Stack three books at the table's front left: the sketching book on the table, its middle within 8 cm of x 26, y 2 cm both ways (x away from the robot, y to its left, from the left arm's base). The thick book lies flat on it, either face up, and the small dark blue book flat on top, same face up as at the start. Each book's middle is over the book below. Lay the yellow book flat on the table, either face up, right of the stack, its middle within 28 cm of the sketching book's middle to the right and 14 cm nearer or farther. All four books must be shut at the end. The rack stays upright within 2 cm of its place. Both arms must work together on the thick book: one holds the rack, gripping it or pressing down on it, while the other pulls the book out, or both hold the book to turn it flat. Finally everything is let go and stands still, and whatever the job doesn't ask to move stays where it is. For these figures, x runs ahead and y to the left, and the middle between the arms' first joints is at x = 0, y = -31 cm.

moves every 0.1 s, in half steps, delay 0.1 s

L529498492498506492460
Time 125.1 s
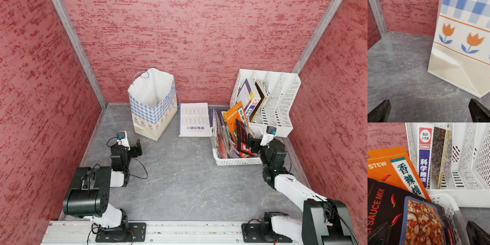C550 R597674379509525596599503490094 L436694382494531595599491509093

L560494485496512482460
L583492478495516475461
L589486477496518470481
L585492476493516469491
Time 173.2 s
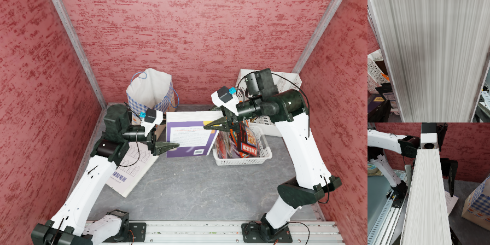C550 R519606340408537493489493599036 L500618340599506508508511401093

R488496470479478515490 L500496500
R495484468485482515490 L500496500
R497480468487484515490 L500496500
R497480468487484515490 L500496500
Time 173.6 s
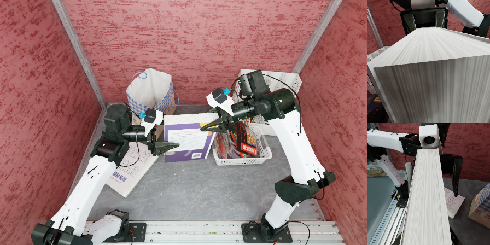C550 R518608340408538488486498599036 L500618340599506508508511401093

R497480468487484515490 L500496500
R497480468487484515490 L500496500502500500460
R497480468487484515490 L500496500502500500460
R497480468487484515490 L500498500500500500460
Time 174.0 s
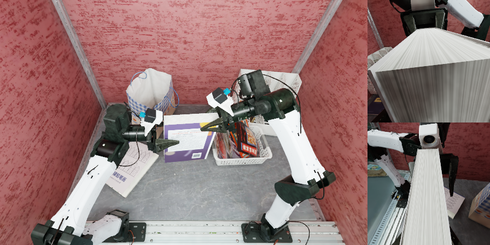C550 R518608340408537488486498599036 L500618340600505508507512401064

R497480468487484515490 L500500502500498500460
R499480465486484513490 L499500506502496500460
R499480457482484512490 L500498498506502499464
R499480455482484512490 L500498498506502499464
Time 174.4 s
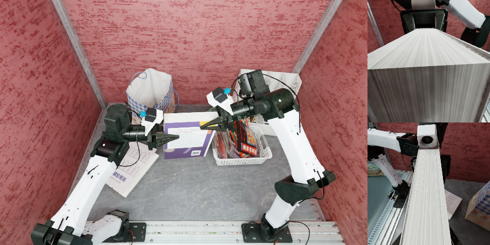C550 R518609342408537490487495599036 L500618340599506509509509401037

R499480457482484512490 L500498498506502499464
R499480457482484512490 L500498498506502499490
R499480455482484512490 L500496498506502499490
R499480455482484512490 L500498498506502499490
R499480455484484512490 L500496498506502499490
R499480455484484512490 L500496498508502498490
R499478455484484512490 L500496498508502498490
R499478455484484512490 L499496496508502498490
R499478455484484512490 L500496498508502498490
R497480456497486513490 L498496500520504500490
R495482458511488514490 L497496505533504501490
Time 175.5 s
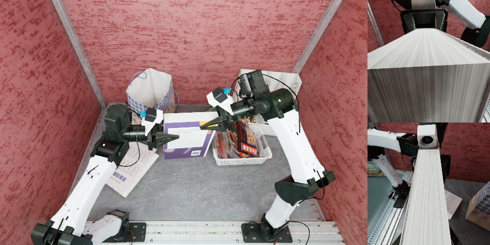C550 R518609342408536489487495599036 L500618340599506509509509401037

R495482458524490515490 L495496507546506503490
R494478460534492515490 L495492507556508503490
R490474461540492514490 L491488508562508503490
R488470462546492515490 L491484508566508503490
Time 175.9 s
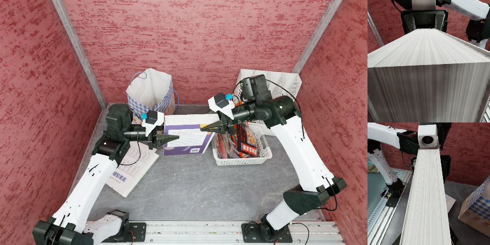C550 R518610342407535495489483598036 L500619342599507508507520402037

R488470464548492514490 L491482508568506504490
R489472466548494514490 L491484508568506504490
R489470468550494514490 L491482508568506504490
R490470469552494514490 L491482508568506504490
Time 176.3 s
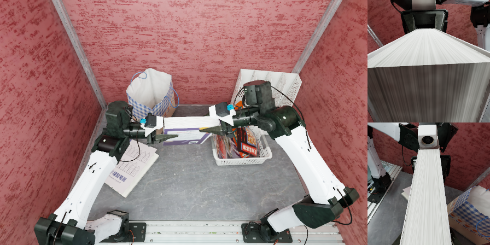C550 R517611341406533505491462592036 L499619343599507508504541409037

R488468472556494513490 L489480508570506504490
R488468474558494512490 L489480508570506504490
R489468476560496514490 L491478508570506504490
R489466476560496514490 L491480506570506504490
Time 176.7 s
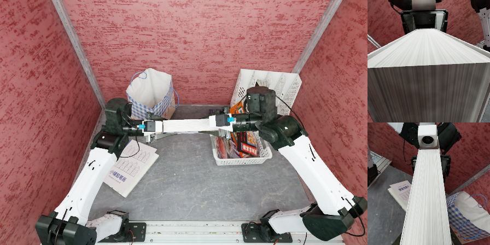C550 R517611340405529513494442582036 L498617344599508508502560420037

R489464478562496514490 L491478506570506504490
R488462480566496513490 L491476504572506503490
R488460482568498512490 L491474504572506503490
R490458482570498512490 L492476502572506503490
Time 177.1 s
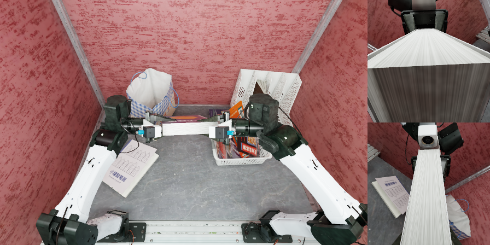C550 R516611340405523520496425566036 L498616346599508508499577436037

R490456484572498512490 L492474502572506503490
R491456486572500513490 L492474500570506504490
R491454488574500513490 L492476500571506506490
R491452488576502513490 L493476497571506506490
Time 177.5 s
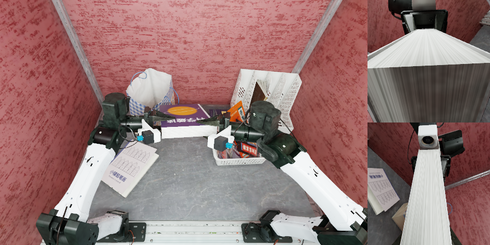C550 R515611339405515526499412547036 L497614346599508509497590456037

R491450488579502514490 L493476495570506504490
R492448489581504514490 L493478495570506504490
R492446491581504514490 L494478493568504504490
R492440491583506515490 L494474493569504506490
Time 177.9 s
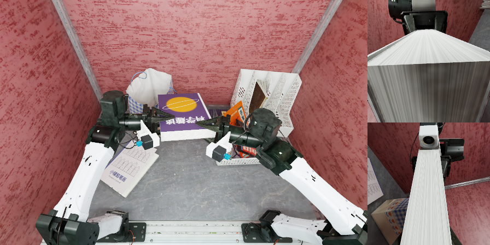C550 R514611339404507528500403524036 L496612346599508510494597478036

R494440491568506514490 L496478493556504505490
R496440493554506515490 L497484495542502504490
R499444494541506512490 L499492496529502502490
R499448494535506513490 L499496496523502501490
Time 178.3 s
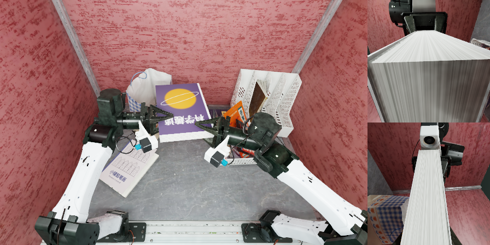C550 R514610339404500528501400505036 L495609346599508511493600496036

R499448494531506512490 L500496498521502502490
R499448494531506512490 L500496498521502502490
R499448494529506512490 L500496498519502502490
R499448494529506512490 L500496498519500502490
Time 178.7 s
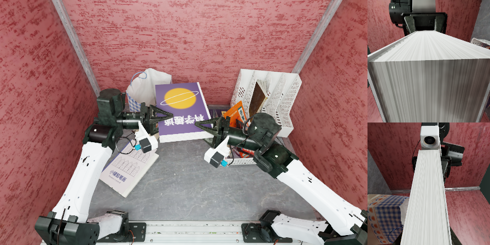C550 R513610339404500528501400504036 L495609346599508511493600497036

R499448496529506512490 L485496497512494500540
R501448496529506512490 L471496496504488497540
R501448496529506512490 L458496494495484495540
R509432512534514517490 L452500494480480494512
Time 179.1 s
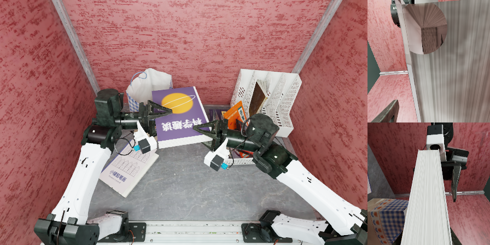C550 R512613335403503523498400506036 L493608346599507513493600500076

R513428524535520519490 L450496494476480493506
R515426532535526521490 L450498494474480493500
R516426539535530521490 L447500499468480492500
R517426543535532521490 L446502503463478491500
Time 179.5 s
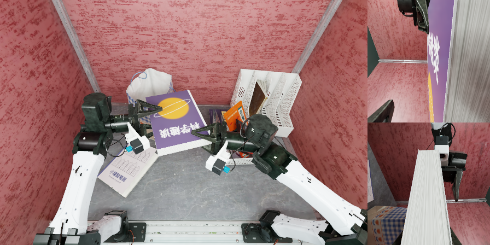C550 R511613332401503516498400506036 L486607346597505523497600491085

R520428547535532519490 L446506517453476491500
R520430547535534519490 L448508527447476491500
R520428547535534519490 L450508533443476491500
R520428549533534520490 L447508542443474491500
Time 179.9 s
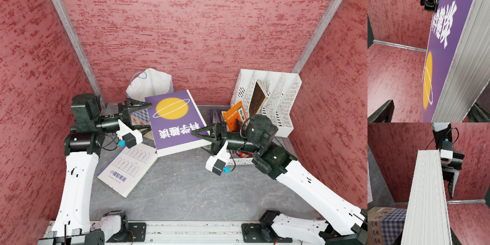C550 R511613332401503515498400506036 L478608350594508534502596473085

R520430549533534520490 L446512544441472492500
R520432547531534520490 L443514542441470492500
R520422549536534523490 L447526540437472491500
R520408549540534526490 L447534540432472490500
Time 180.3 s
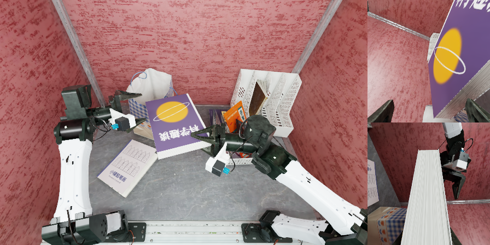C550 R511616331401507515494401510036 L469606358589513544509589456085

R520396549545534529490 L446538534432470488500
R520390547547534531490 L446540524432466486500
R520390547547534531490 L444542508435464481500
R520390549547534531490 L444540497439462480500
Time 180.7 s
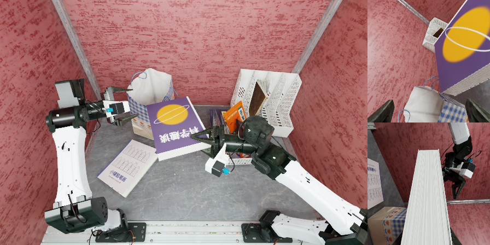C550 R511618331401509514493401512036 L460608365582522553520576438085

R520390549547534531490 L443538490442460477500
R520390549547534531490 L442536486446458477500
R520390549547534531490 L443534481450458476500
R520390547547534531490 L446534477450458476500
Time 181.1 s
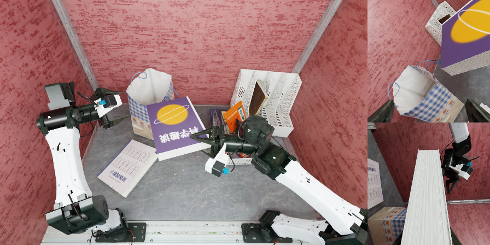C550 R511618331401509514493401512036 L450612366572529563538560429085

R520390545547534531490 L448536476450458474500
R517390541545532531490 L446540478450458474500
R518390539545530531490 L446540477450456474500
R518390537543528532490 L446540477452456473500
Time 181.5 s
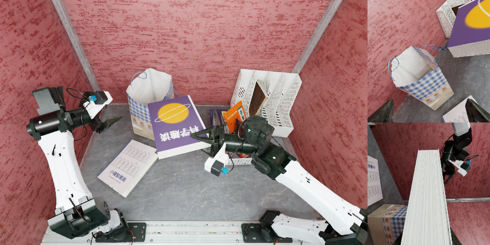C550 R511618333402509517493401511036 L441615365561535571557543430085

R518390537543526532490 L448536474452456473500
R518390535543526532490 L450532474454458475500
R517390533543526532490 L452528475456460476500
R515390532543524532490 L457532478460464476500
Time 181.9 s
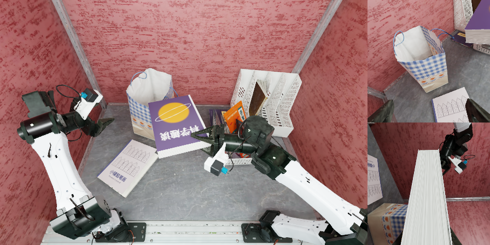C550 R511618333402509518493401511036 L432618363549543576574526438085

R515390534543526532490 L462536483463468477500
R517390533543526532490 L476532485469478480500
R517390533543526532490 L481524486474480483500
R518390535543526532490 L485522485476482485500
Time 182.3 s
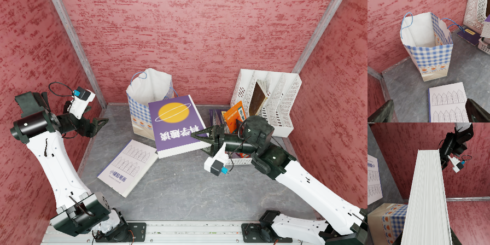C550 R511618333402509518493401511036 L426621362541550576583514446085

R517390533543526532490 L483520485479482486500
R517390533543526532490 L483520485479482486500
R517390533543526532490 L481522488479482486500
R517390533543526532490 L481522488478484484500
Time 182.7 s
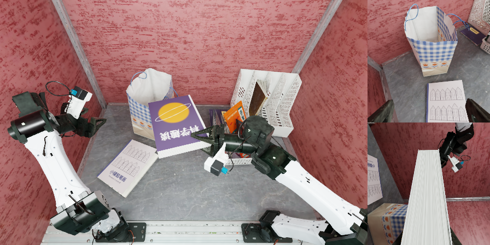C550 R511618333402509518493401511036 L423622361537553576587509452085

R517390533543526532490 L487520486481486486500
R515392532543524530490 L493516487485490487500
R514396528541522530490 L500514488487494488500
R512402520536518527490 L501512487490496490500
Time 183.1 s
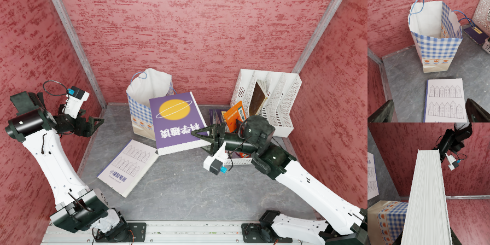C550 R511616334402507521494400507036 L421623361535556575589504455085

R512410516532514526490 L502512489490496492500
R511416514530514524490 L500512490490496492500
R511418514528514525490 L500512490490496492500
R511418514528514525490 L502512489492496491500
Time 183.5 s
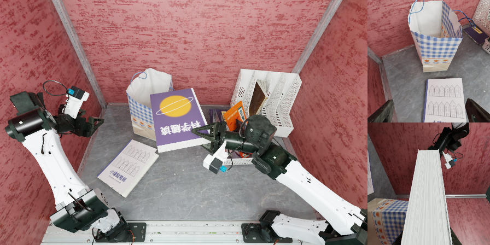C550 R511615335403505522496400504036 L421623361535556575590504456085

R512418516528514525490 L502512489492496491500
R512418516528514525490 L502512489492496491500
R512418516528514525490 L502512489492496491500
R511418514528514525490 L502512489492496491500
R511420514528514525490 L502512489492496491500
R511420512527512523490 L502512489492498491500
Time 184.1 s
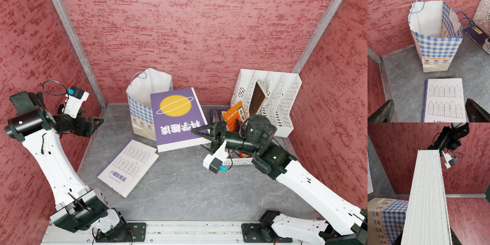C550 R511614335403505523496400503036 L421623361534556575590503456085

R510424510525510523490 L502512491492498493500
R510426508525510521490 L503510495495500495500
R510430508525510521490 L504508497
R510430508525510521490 L504506497
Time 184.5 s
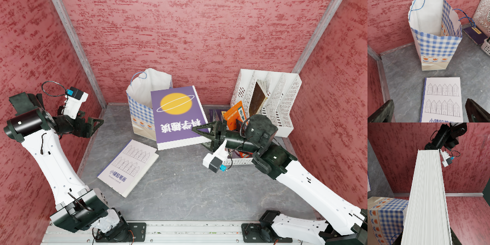C550 R512613336403503524497400502036 L421623360535557574590501457085

R510430508523510522490 L504506497
R510432508523510522490 L504506497
R510432508523510522490 L502506500
R510432508523510522490 L502506500
R510432508523510522490 L502506500
R510432510523510520490 L502506500
R510434508523508520490 L502506500
R509438504522506518490 L502506500
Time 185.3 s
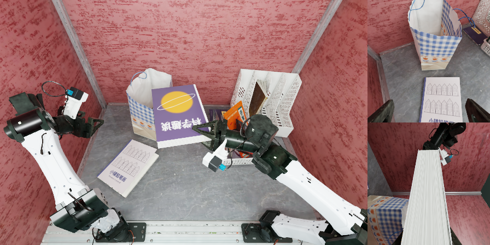C550 R512612337403502526498400501036 L421623360535558574590500457085

R506442501520504518490 L502504500
R506442501520504518490
R506444501520504518490
R506444501520504518490
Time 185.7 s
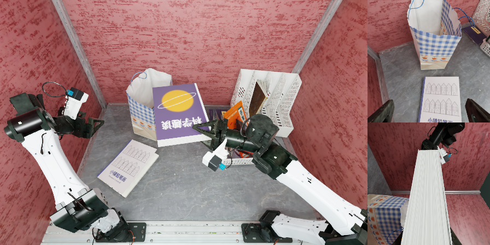C550 R512612337404502527498400500036 L421624360535558574590499457085

R506444499520502516490
R506444499520502516490
R506446499520502516490
R506446499520502516490
R485468497520504516490
R464488493520506516490
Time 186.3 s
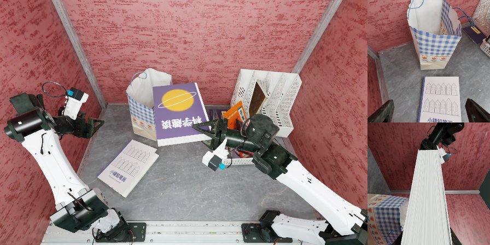C550 R512611337404501527499400500036 L421624360535558573590499457085

R453504498520510516490
R440528496517508513490
R433546504512510510490
R437550513510512510490
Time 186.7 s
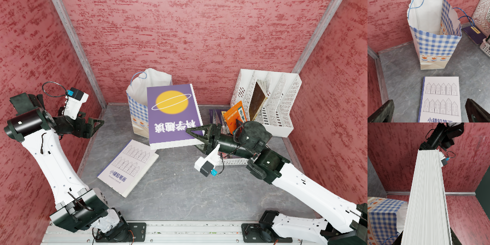C550 R505614334404498528501400496036 L421624360535558573590499457085

R439552519510516510490
R440544517511516514490
R445530511514516518490
R444520506516514519490
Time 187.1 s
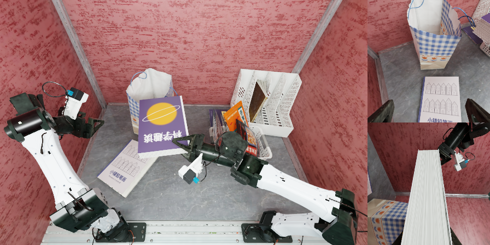C550 R495628334405504531495400499036 L421624360535558573590499457085

R443516502517514521490
R447508503517512523490
R447512501517512523490
R447518501515512523490
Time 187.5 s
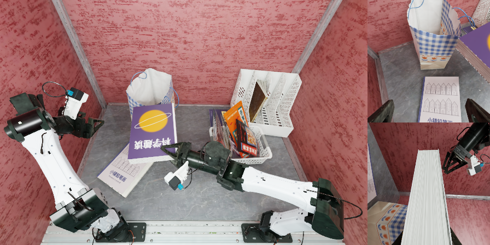C550 R485638333406505534494400498036 L421624360535558573590499457085

R449518502515514523490
R449522498513512522490
R449524498512512520490
R455518499513512522490
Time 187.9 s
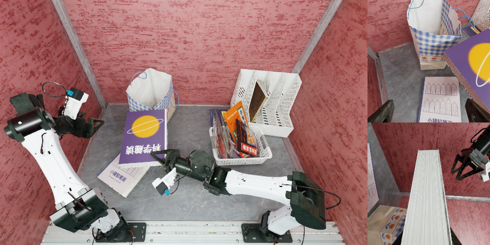C550 R475648333407505537493400497036 L421624360535558573590499457085

R453516500513510522490
R451512500511510524490
R455496501512508526490
R451490502512508526490
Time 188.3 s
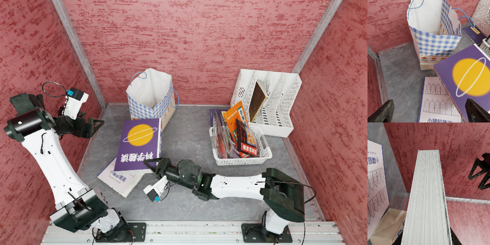C550 R467662332409509540489401497036 L421624360536558573590499457085

R449484500512506528490
R453470502512506530490
R453478500512506530490
R451490500512506526490
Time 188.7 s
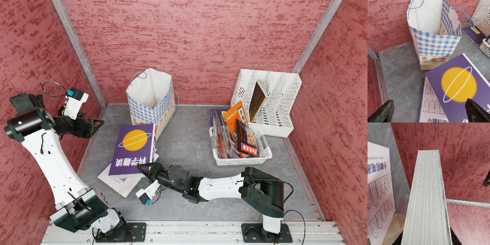C550 R459671333409510541488401497036 L421624360536558573590499457085

R457490501512506526490
R457502499509504523490
R457512499508504521490
R461502500508504521490
